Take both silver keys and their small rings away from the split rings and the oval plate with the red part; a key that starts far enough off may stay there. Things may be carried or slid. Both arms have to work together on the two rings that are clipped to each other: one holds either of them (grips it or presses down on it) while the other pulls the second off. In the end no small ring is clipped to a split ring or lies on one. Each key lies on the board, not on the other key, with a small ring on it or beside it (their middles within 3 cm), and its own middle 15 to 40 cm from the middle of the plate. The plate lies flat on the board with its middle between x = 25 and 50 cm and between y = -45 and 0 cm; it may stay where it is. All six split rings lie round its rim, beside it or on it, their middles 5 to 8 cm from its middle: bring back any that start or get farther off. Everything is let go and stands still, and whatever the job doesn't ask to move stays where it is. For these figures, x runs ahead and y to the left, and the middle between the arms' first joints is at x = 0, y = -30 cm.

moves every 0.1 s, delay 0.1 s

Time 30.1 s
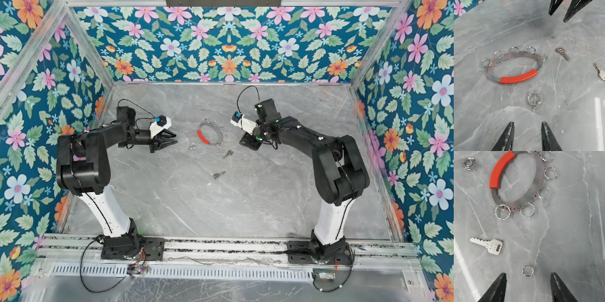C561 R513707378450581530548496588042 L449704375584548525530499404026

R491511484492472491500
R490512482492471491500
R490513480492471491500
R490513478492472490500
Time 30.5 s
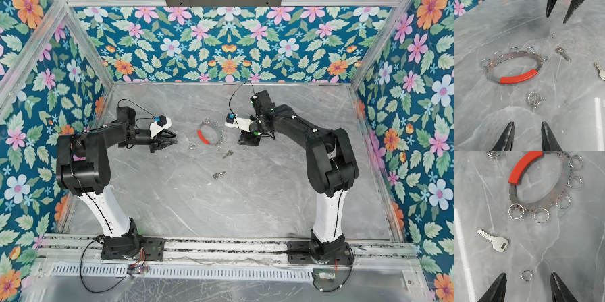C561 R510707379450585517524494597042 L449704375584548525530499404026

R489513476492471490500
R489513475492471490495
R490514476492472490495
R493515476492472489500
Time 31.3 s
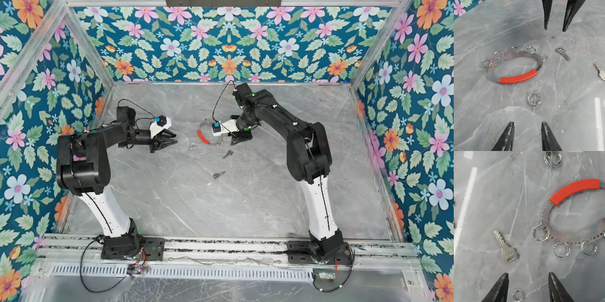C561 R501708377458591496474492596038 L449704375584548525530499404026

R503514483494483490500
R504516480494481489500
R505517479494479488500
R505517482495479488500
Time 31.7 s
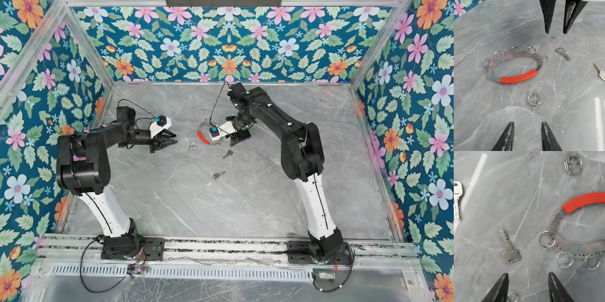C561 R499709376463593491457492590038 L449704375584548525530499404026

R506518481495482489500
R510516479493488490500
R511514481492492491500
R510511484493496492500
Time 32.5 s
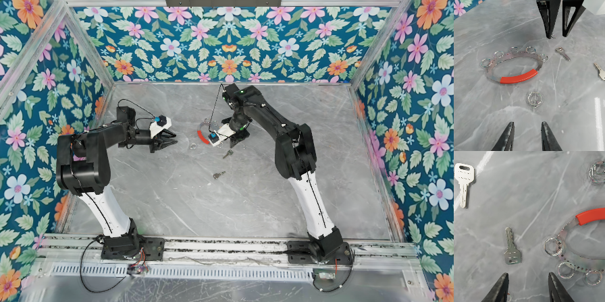C561 R499711375470595487442493581038 L449704375584548525530499404026

R506507488494499495500
R504502492496500497500
R503499496
R502499499
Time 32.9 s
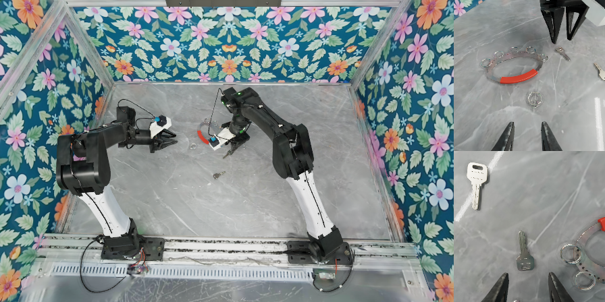C561 R500714371475595481441500580038 L449704375584548525530499404026

hold
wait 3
R498506500
R497510498501499500500
R497514497
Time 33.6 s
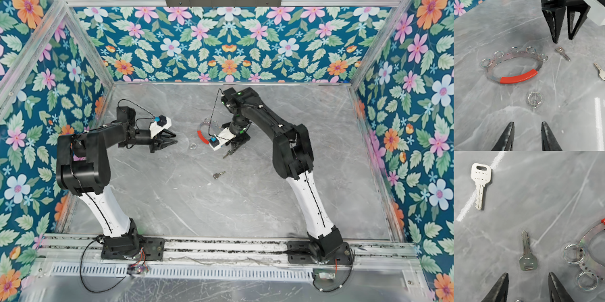C561 R500714371475595481441501580038 L449704375584548525530499404026

R497512497
R496509499
R495507501
R497508500
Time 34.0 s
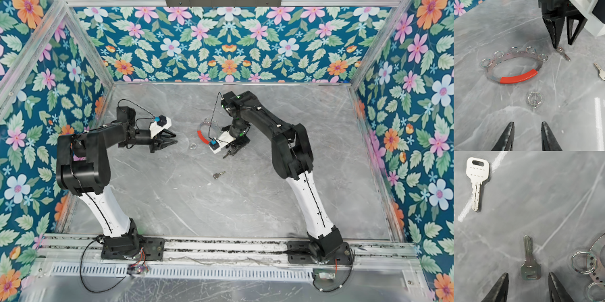C561 R500718370476595480440502580038 L449704375584548525530499404026

R497507500
R497507500
R496506500
R497505500
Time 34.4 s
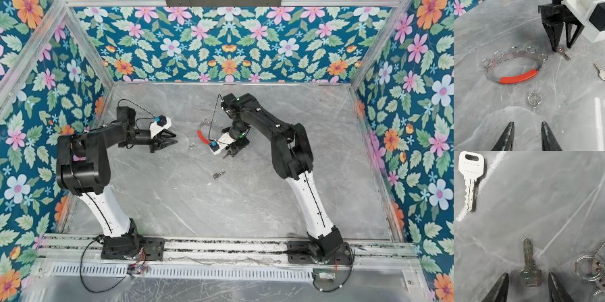C561 R500721370476595480440502580038 L449704375584548525530499404026

R497502500
R497502500
R497502500
R497502500
R497502500
R497502500
R497502500
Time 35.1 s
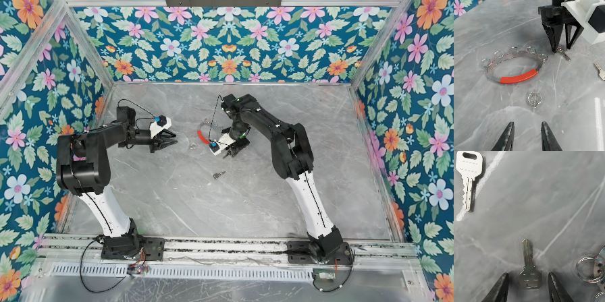C561 R500721370476595480440502580038 L449704375584548525530499404026

R497502500
R498501500
R498501500
R499501499
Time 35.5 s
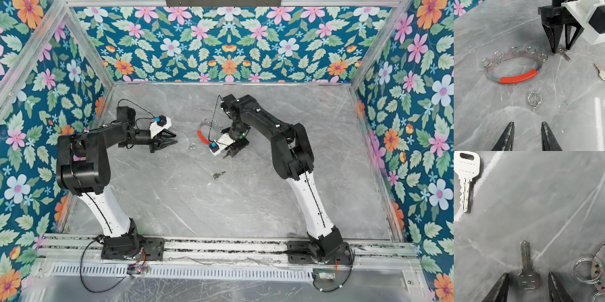C561 R500721370475595481440500580038 L449704375584548525530499404026

hold
R501501498
R502501498
R502501498
R502501498499500500475
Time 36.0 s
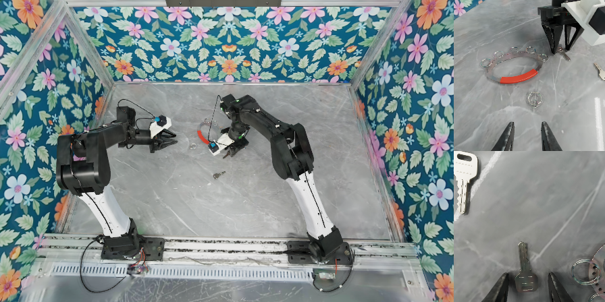C561 R499721370475595482440499580038 L449704375584548525530499404026

R502501499499500500475
R502501498499500499486
R502500499499500499492
R502500499499499499492
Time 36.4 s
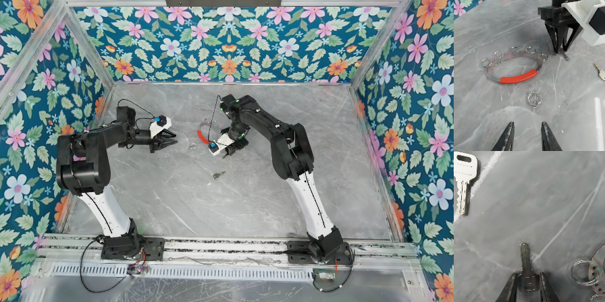C561 R499721370475595482440499580021 L449704375584548525530499404026

R502500499499499499492
R501493500
R500486502
R500481502
R501478502
R505484500
R505490498
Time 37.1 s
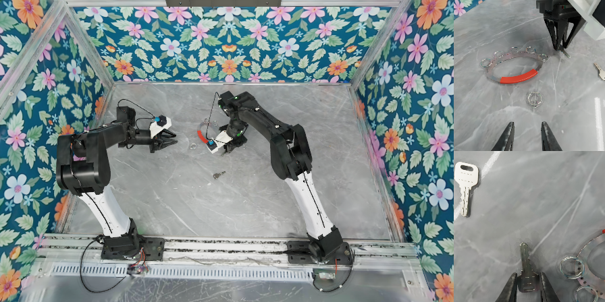C561 R498716371475595483439498579021 L449704375584548525530499404026

R506494498
R505495500
R504495500
R504495501
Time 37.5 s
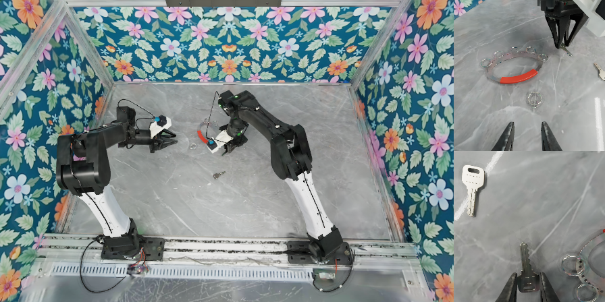C561 R498716370476595482439500579021 L449704375584548525530499404026

R503495501
R502496502
R501499501
R501501500
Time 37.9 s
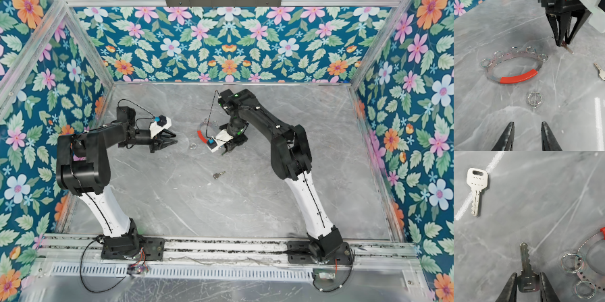C561 R498715370476595481439500579021 L449704375584548525530499404026

hold
hold
hold
R507496501500506501490
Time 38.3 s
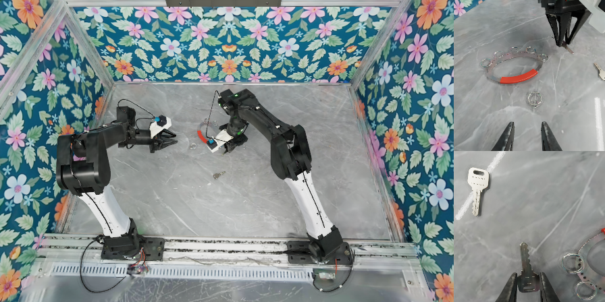C561 R498715370476595481439501579021 L449704375584548525530499404026

R513493503500511501490
R524490505500515501490
R528479512504517503490
R530474516507517504490
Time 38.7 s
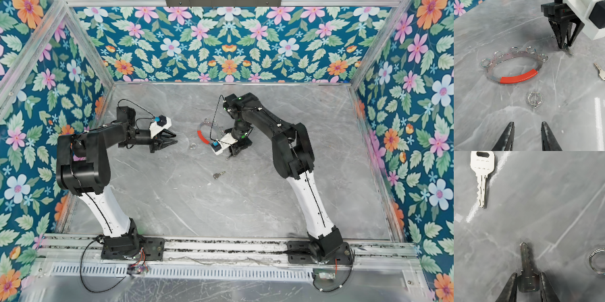C561 R505720368479595477445508583021 L449704375584548525530499404026

R527476516508516505490
R516482513507512504490
R511490511506510504490
R507494510505509504490
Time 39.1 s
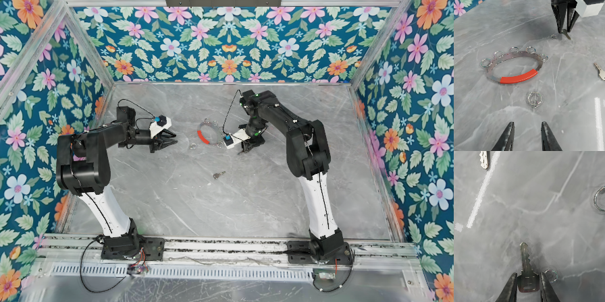C561 R515717371475595482457506590021 L449704375584548525530499404026

R508494508505508503490
R506490509506508504490
R505487511506507504490
R502484510506506504490
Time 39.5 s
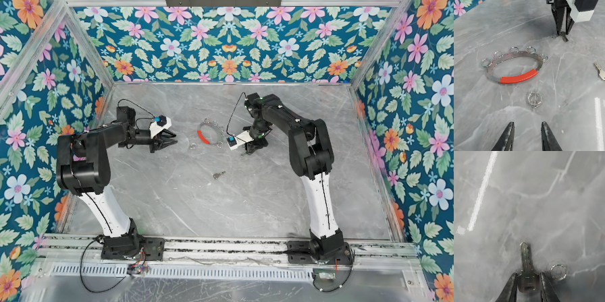C561 R519721371475595483462507592021 L449704375584548525530499404026

R500487508506504503490
R499490506505503503490
R499492505505503503490
R500495505504503503490
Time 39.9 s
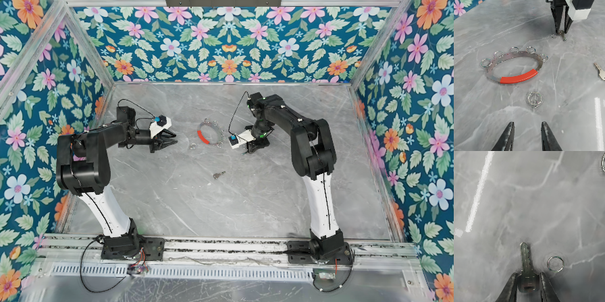C561 R520721372474595485464505593021 L449704375584548525530499404026

R500495505504503503490
R500495505504503502490
R500495505504502502490
R500495505504502501490
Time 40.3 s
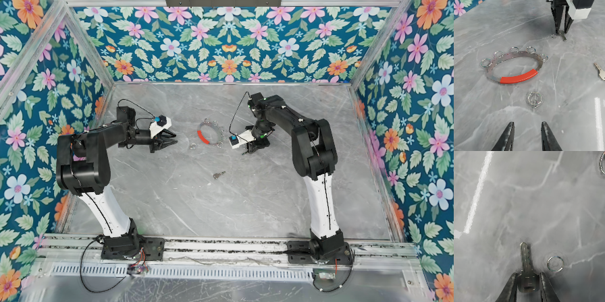C561 R520721372472595486464504593021 L449704375584548525530499404026

R500495505503502501490
R500495505503502501490
R500495505503502501490
R500495505503502501490
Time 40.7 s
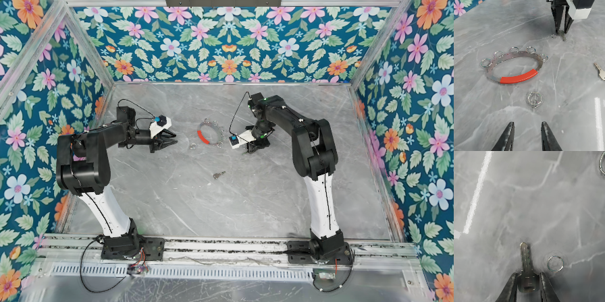C561 R520721373472595487465503594021 L449704375584548525530499404026

R500495504503502501490
R499495503
R499495501
R499495500
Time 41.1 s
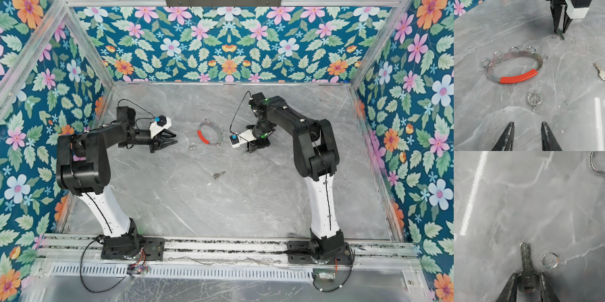C561 R520721374471595489467501594021 L449704375584548525530499404026

R499496499
R499497499
R499498499
R499499498
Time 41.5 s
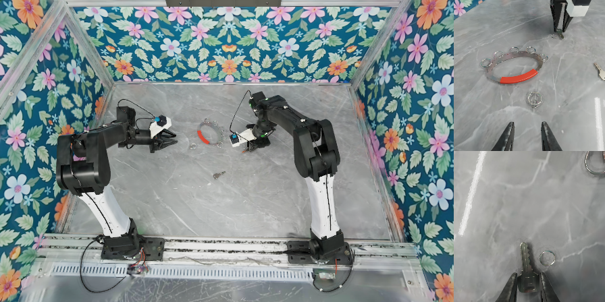C561 R520720374471595490467500594021 L449704375584548525530499404026

R500499498
hold
hold
hold
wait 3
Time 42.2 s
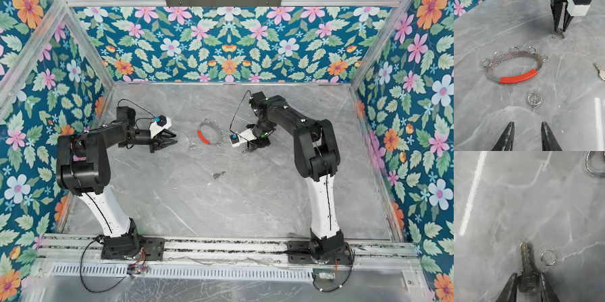C561 R520720374471595490467500594021 L449704375584548525530499404026

hold
R500500500500499500514
R499500500500499500510
R499500501500499500507
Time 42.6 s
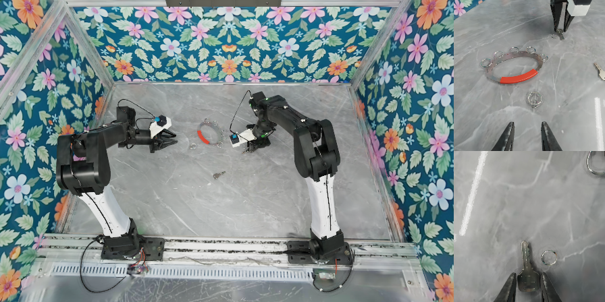C561 R520719374471595489467500594027 L449704375584548525530499404026

hold
hold
hold
R499494502
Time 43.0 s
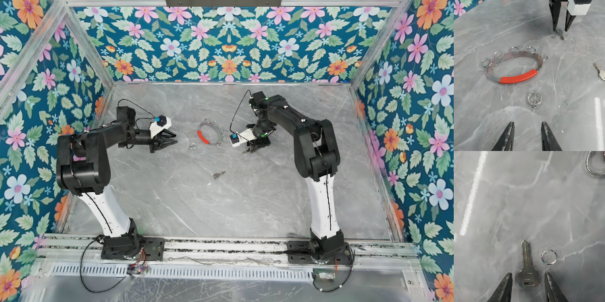C561 R520719374471595489467500594031 L449704375584548525530499404026

R499488503
R499482502
R500481500
R493485496496503504500
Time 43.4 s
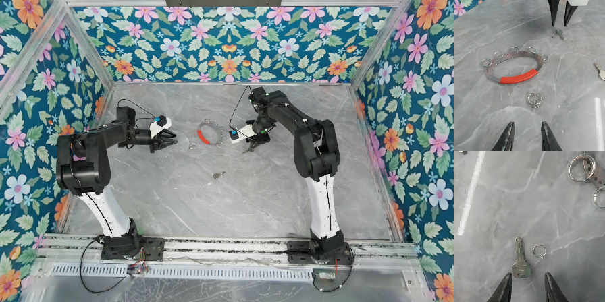C561 R520714376470595491467498594031 L449704375584548525530499404026

R486488496495507508500
R471490496494509511505
R458490498494510513505
R453490500496509513500
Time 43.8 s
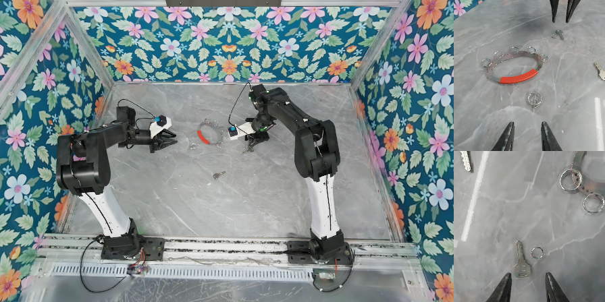C561 R517711375466593490471500596034 L449704375584548525530499404026

R448494500496509513500
R448501501495509512500
R452505503495509511500
R450509505495509511506
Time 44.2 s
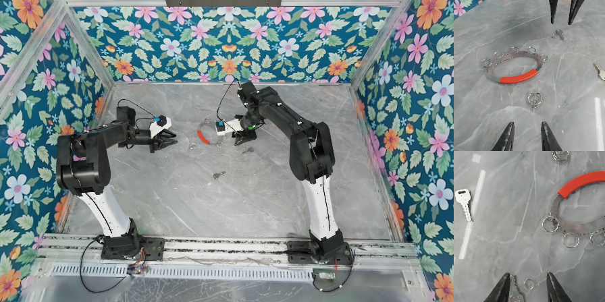C561 R501705375455589493478497598035 L449704375584548525530499404026

R449513504494509511506
R451513504494509511500
R449512504495509511500
R447510506496509512500
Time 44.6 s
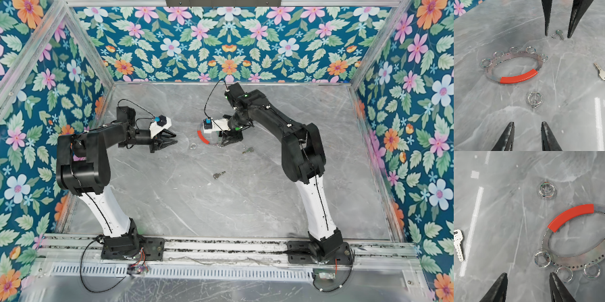C561 R489706375449585493485499599040 L449704375584548525530499404026

R450509507496508512500
R451509507496508512500
R455509506496508512500
R459509506497508512500
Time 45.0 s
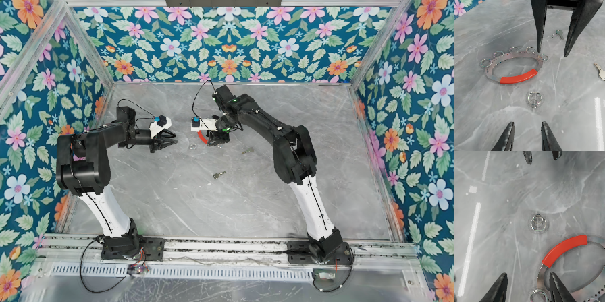C561 R478706375442582495491499600040 L449704375584548525530499404026

R463508506498507512500
R470509505498505510500
R477517504497504508500
R483524502496503506500
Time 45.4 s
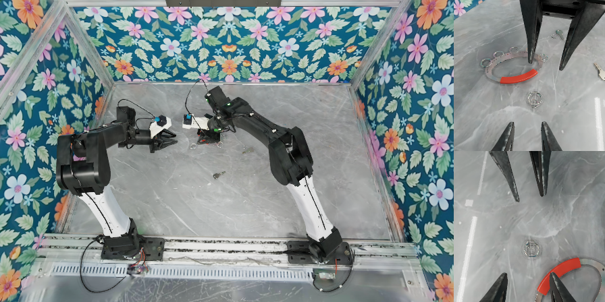C561 R469704377435576500497498600040 L449704375584548525530499404026

R485528501496503505500
R486529500496502505500
R486527499497502505500
R486525500498501506500
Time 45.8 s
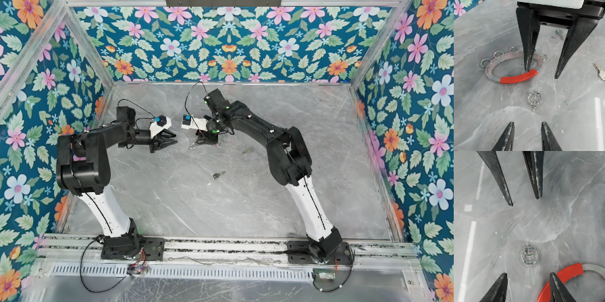C561 R467707377434575501500499600040 L449704375584548525530499404026

R486524500498501506500
R487520500498501505500
R488518500498500504500
R490517499498500504500
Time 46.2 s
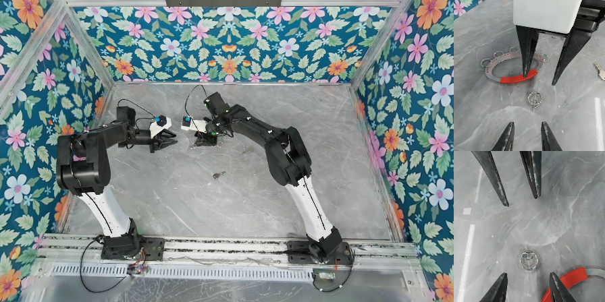C561 R466709377432574502502499600040 L449704375584548525530499404026

R491517498498499503500
R492517498497499503500
R492517498497499503500
R493515498498499502500
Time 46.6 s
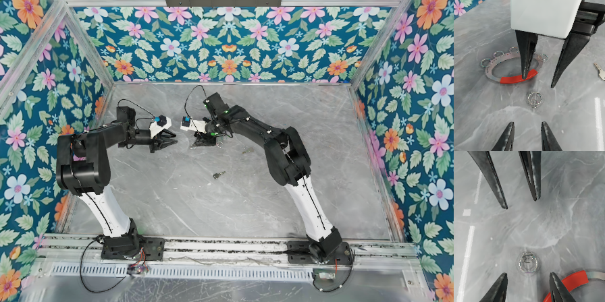C561 R465711377431573501502500600040 L449704375584548525530499404026

R495510498
R497502499
R498497501
R499497502
